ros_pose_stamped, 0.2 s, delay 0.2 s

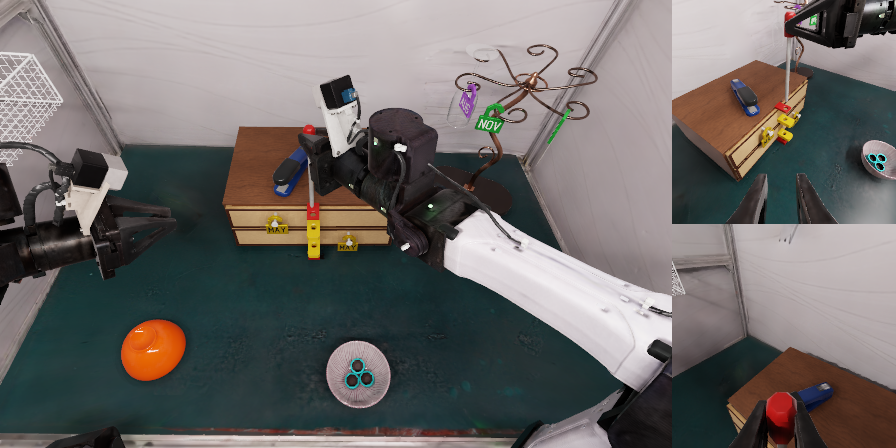R 411 22 337, 77 62 -14, 62 -78 -1, 18. L 286 223 290, 55 -77 -31, -81 -58 2, 20. Camera -20 -4 688, 61 -3 -79, 0 -100 3
right_pose: {position: {x: 0.4111, y: 0.0218, z: 0.3372}, orientation: {x: -0.713, y: -0.247, z: -0.619, w: 0.218}}
right_gripper: {position: 0.0176}
left_pose: {position: {x: 0.2863, y: 0.2225, z: 0.2903}, orientation: {x: 0.722, y: -0.364, z: 0.521, w: 0.274}}
left_gripper: {position: 0.0196}

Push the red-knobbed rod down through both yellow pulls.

right_pose: {position: {x: 0.4121, y: 0.0217, z: 0.3338}, orientation: {x: -0.708, y: -0.246, z: -0.625, w: 0.219}}
right_gripper: {position: 0.0152}
left_pose: {position: {x: 0.2860, y: 0.2223, z: 0.2903}, orientation: {x: 0.722, y: -0.364, z: 0.520, w: 0.274}}
left_gripper: {position: 0.0200}
